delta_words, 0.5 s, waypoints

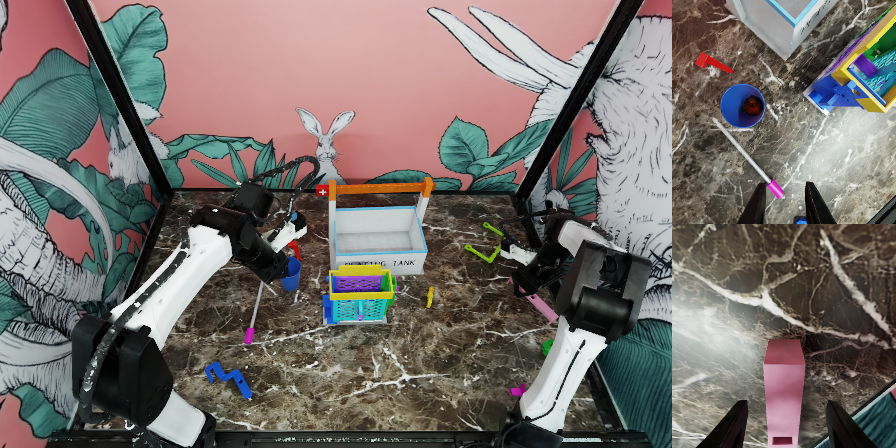R 508 854 508, 0 100 0, 87 0 50, 56. L -113 687 450, 30 92 25, 71 -4 -71, 26. Camera 887, 1 76 64, 100 -1 0

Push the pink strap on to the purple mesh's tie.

R left 1 down 1 near 1 tipaway 0 close 47 L right 0 open 1
